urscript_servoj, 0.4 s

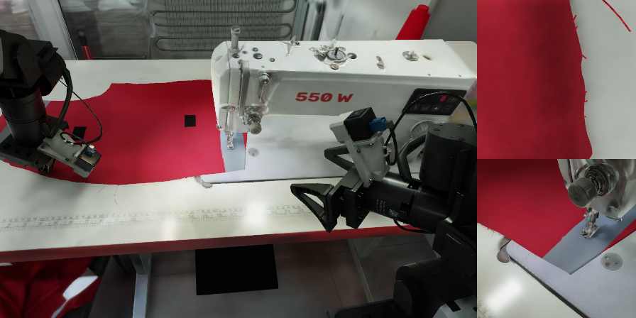R joints 4 15 12 -23 -31 -14, 201 -207 141, 72 58 -38, 62 -78 0, 92. L joints -14 118 81 -54 -8 100, 367 242 16, 2 14 -99, -91 42 4, 9. Camera -81 -14 530, 63 -16 -76, -18 -98 6
servoj([0.0753, 0.2694, 0.2136, -0.4075, -0.5464, -0.2480]) # right
rq_move(0) # right
servoj([-0.2509, 2.0608, 1.4178, -0.9424, -0.1440, 1.7523]) # left
rq_move(231) # left

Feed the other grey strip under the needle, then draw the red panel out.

servoj([-0.2158, 2.2083, 1.6698, -1.0141, -0.1430, 1.7741]) # left
rq_move(255) # left
